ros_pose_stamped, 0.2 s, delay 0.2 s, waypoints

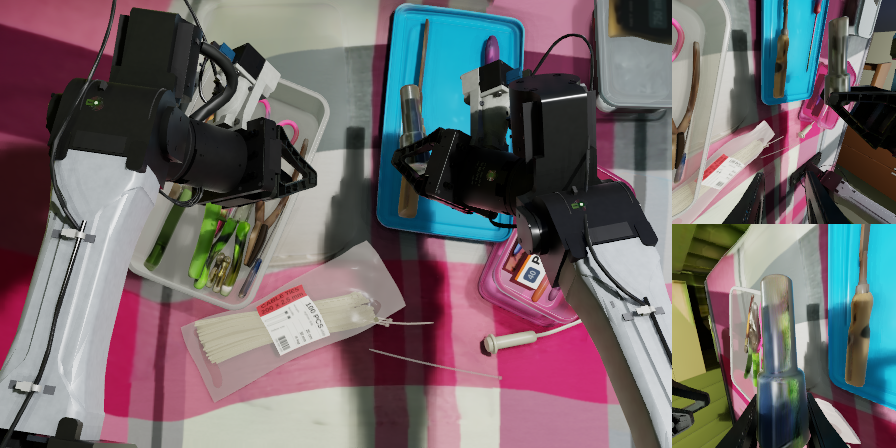R 402 -50 142, 31 64 -71, -11 -71 -69, 32. L 374 71 181, -1 -67 -74, 3 -74 67, 32. Camera 227 27 861, 15 0 -99, 2 -100 0
right_pose: {position: {x: 0.4023, y: -0.0496, z: 0.1416}, orientation: {x: -0.917, y: 0.111, z: -0.125, w: 0.363}}
right_gripper: {position: 0.0324}
left_pose: {position: {x: 0.3737, y: 0.0711, z: 0.1807}, orientation: {x: 0.934, y: 0.011, z: -0.012, w: 0.358}}
left_gripper: {position: 0.0320}

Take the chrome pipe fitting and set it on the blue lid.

right_pose: {position: {x: 0.4770, y: -0.0937, z: 0.1302}, orientation: {x: -0.976, y: 0.062, z: -0.151, w: 0.141}}
right_gripper: {position: 0.0164}
left_pose: {position: {x: 0.3723, y: 0.1722, z: 0.1335}, orientation: {x: 0.992, y: -0.103, z: 0.036, w: 0.060}}
left_gripper: {position: 0.0307}
